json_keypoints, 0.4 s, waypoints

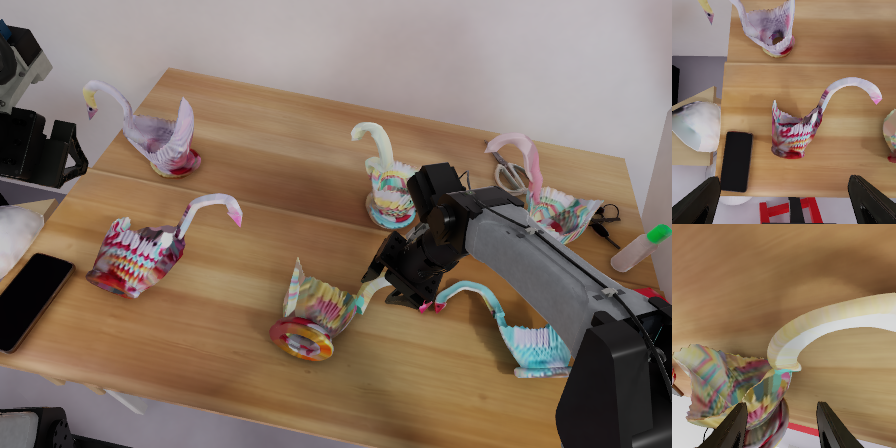R 327 -75 92, -6 40 -92, -33 -88 -36, 51. L 278 357 318, 49 0 -87, 2 -100 1, 92. Camera -3 -1 715, 57 2 -82, 18 -98 10
{"right": {"points": [334.8, -122.5, 201.7, 338.7, -43.9, 104.4, 315.5, -105.9, 79.1]}, "left": {"points": [218.7, 356.8, 422.0, 279.1, 301.2, 318.0, 276.5, 413.3, 317.0]}}

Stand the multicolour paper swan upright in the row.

{"right": {"points": [350.1, -112.3, 155.8, 352.0, -32.6, 59.2, 328.6, -95.5, 33.6]}}
